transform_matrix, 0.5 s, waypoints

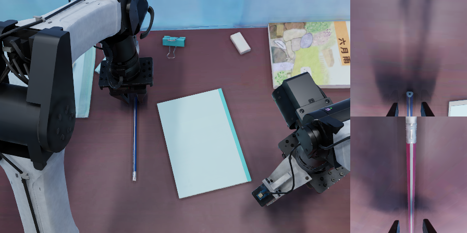R 199 -183 31, 10 -15 -98, 82 57 0, 27. L 351 154 22, -14 0 -99, 6 -100 -1, 27. Camera -3 6 699, 42 8 -91, 3 -100 -7
right matrix: -0.561 0.822 0.103 0.199 0.809 0.570 -0.145 -0.183 -0.178 0.002 -0.984 0.031; gripper: 0.027
left matrix: 0.988 0.058 -0.140 0.351 0.059 -0.998 -0.001 0.154 -0.140 -0.007 -0.990 0.022; gripper: 0.027

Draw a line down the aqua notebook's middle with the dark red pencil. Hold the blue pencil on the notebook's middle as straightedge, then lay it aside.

right matrix: -0.561 0.822 0.104 0.199 0.809 0.570 -0.141 -0.183 -0.175 0.005 -0.985 0.084; gripper: 0.028
left matrix: 0.990 0.058 -0.128 0.353 0.058 -0.998 -0.004 0.154 -0.128 -0.004 -0.992 0.083; gripper: 0.028
